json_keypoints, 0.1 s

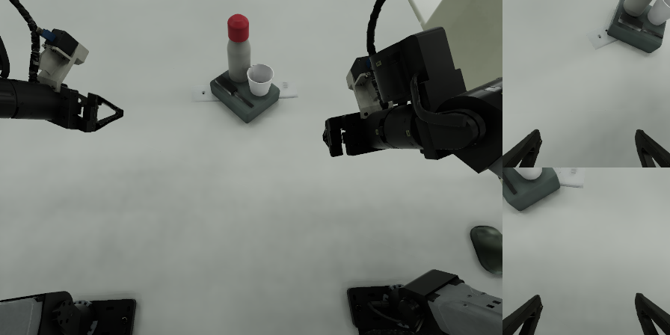R 303 -214 167, 51 4 -86, 16 -99 4, 93. L 380 272 164, 50 -41 -76, -46 -87 17, 93. Camera 54 -5 554, 43 -4 -90, -4 -100 2
{"right": {"points": [241.7, -219.7, 270.2, 293.3, -158.6, 164.4, 311.7, -270.2, 169.4]}, "left": {"points": [319.6, 321.3, 255.2, 353.6, 222.5, 173.5, 406.1, 321.0, 154.6]}}

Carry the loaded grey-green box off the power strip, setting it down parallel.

{"right": {"points": [267.5, -159.8, 218.9, 337.9, -97.9, 125.0, 351.6, -210.2, 129.5]}, "left": {"points": [389.9, 294.2, 197.3, 407.8, 178.1, 135.6, 489.3, 254.9, 118.7]}}
